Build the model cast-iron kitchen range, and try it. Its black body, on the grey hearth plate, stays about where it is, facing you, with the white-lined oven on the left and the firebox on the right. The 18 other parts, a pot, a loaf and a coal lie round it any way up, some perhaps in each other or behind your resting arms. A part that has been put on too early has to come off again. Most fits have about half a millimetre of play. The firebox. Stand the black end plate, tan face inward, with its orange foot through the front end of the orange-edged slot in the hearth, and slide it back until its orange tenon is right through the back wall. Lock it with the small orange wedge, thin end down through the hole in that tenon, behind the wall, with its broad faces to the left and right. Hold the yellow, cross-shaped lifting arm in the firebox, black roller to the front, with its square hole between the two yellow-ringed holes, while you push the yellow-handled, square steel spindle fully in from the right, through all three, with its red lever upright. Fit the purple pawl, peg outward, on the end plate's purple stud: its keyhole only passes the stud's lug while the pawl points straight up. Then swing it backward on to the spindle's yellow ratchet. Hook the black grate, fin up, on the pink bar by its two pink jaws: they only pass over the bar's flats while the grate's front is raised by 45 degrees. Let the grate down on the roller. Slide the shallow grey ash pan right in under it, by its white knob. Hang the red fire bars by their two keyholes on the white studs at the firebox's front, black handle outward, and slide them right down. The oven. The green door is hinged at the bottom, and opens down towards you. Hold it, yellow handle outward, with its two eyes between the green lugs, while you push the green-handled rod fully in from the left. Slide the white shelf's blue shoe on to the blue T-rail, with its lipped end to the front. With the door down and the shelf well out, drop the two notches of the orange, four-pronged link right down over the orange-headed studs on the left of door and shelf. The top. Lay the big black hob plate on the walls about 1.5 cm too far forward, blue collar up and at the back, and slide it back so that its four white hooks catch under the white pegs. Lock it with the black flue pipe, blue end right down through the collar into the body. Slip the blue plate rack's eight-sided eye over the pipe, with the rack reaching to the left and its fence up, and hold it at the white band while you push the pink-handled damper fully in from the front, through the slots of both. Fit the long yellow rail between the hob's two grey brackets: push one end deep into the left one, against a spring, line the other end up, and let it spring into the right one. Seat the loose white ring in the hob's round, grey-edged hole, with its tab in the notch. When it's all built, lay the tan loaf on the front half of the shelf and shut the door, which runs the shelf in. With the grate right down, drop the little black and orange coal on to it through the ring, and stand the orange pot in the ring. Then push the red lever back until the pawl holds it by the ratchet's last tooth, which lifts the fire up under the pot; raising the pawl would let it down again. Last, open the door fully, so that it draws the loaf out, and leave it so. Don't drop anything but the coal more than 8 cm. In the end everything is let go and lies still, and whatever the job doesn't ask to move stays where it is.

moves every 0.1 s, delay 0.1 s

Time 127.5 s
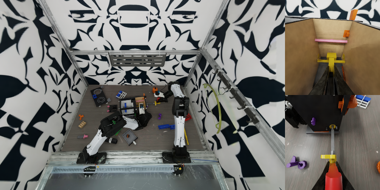C551 R537712398431571487484503599015 L498714383488524596599500512014

hold
R501501501
hold
R501501501
hold
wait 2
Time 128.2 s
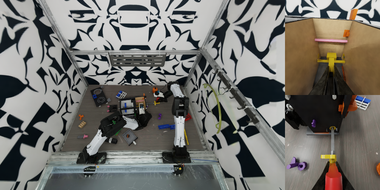C551 R536712398430570487484502599014 L498714383488524596599500512014

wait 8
R498501501
R495501502
R494501503
R493501502
R490501500
R491501499
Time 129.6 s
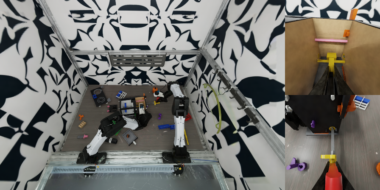C551 R535712398430570488485503599014 L498714383488524596599500512014

R490501497
R490498497
R500500500500500500490
R500500500
hold
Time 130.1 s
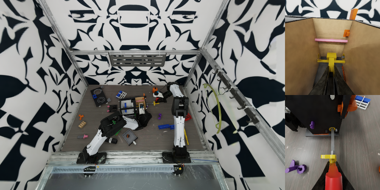C551 R534713398430570487486504599014 L498714383488524596599500512014

hold
R498503496498497499490
R496507492497495498490
R498509494499496498490
R501512494501497498490
R502512499502498498490
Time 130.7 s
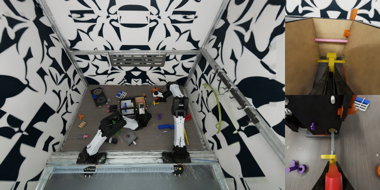C551 R534712398429570487485503599014 L498714383488524596599500512014

R503508505505499498490
R501502509503499497490
R500498512501499499490
R497494512501500501490
R494492509501500504490
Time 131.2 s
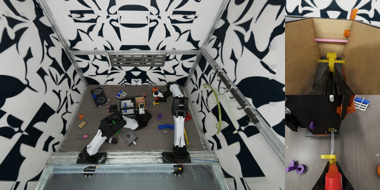C551 R534712398429569487485504599014 L498714383488524596599500512014

R492490504505501506490
R490488501508500508490
R489489497506499508490
R489487496505498505490
R493489496500497500490
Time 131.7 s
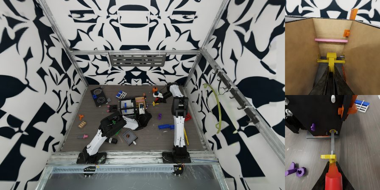C551 R533713397426566486486504599014 L498714383488524596599500512014

R495492494496497498490
R497493494494496497490
R498496495494498499490
R500499497496500501490
R501500499499501501490
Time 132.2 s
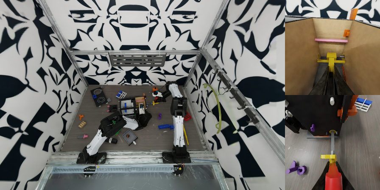C551 R532712398429569484483506598014 L498714383488524596599500512014

R502500501
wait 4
R497500499502500500490
R495500497504500499490
R495500497504500499490
R499496500505500497490
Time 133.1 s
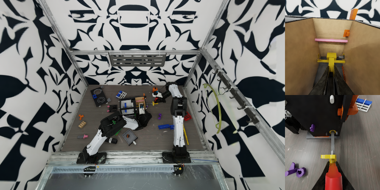C551 R532713397427567484484506599014 L498714383488524596599500512014

R500495501504499496490
R500495500504499496490
R500495500503499496490
R500495500503499496490
R500495500503499496490
